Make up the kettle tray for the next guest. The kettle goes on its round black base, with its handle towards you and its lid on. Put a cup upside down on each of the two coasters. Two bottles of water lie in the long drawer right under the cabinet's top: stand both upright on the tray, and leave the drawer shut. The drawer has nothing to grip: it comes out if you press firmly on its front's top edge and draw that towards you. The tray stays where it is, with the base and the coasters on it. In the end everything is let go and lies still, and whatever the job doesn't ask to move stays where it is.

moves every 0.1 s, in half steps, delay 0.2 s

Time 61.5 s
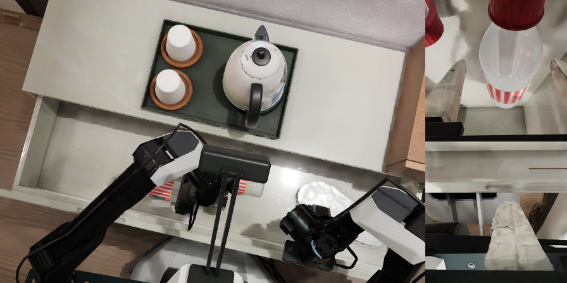C581 R556823225493597477597501476000 L477873270460591510475500403084

L486520503
L494510501500500500460
L496504501500500500460
L496502501500498500460
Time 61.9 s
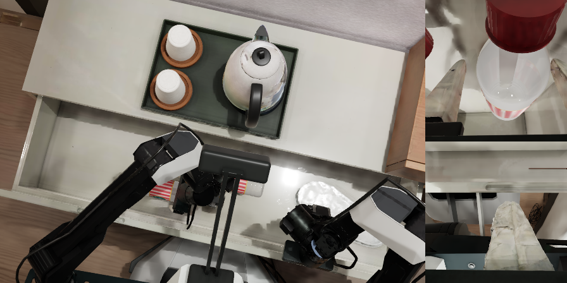C581 R556823225493597477597501476000 L476876271461591510475500403069

L496502501500498500460
L496502501500498500460
L496502503500498500460
L496500503
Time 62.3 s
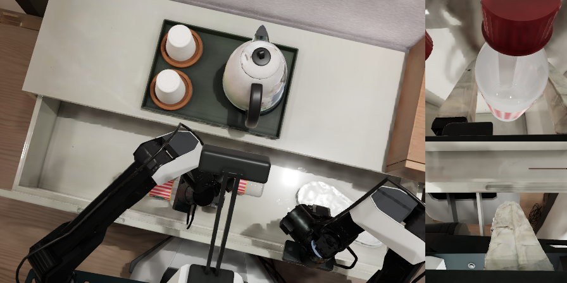C581 R556823225493597477597501476000 L476876271461591510475500403057

L496498503
L496482503
L498466500
L501444504503498495490
L508424511506496489490
L517412515508492478490
